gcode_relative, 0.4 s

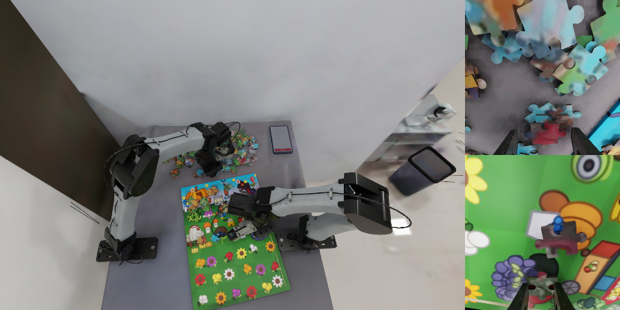R 50 -143 15, 0 0 -100, 91 42 0, 25. L 283 24 18, 0 1 -100, -86 -51 0, 51. Camera -163 -49 876, 51 -2 -86, -5 -100 -1

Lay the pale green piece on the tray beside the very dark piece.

T1 G91 G1 X0.0 Y0.0 Z0.0 A0.0 B0.0 C0.0 S43.3
T2 G91 G1 X-0.2 Y0.2 Z-0.8 A0.1 B0.1 C0.0 S46.7
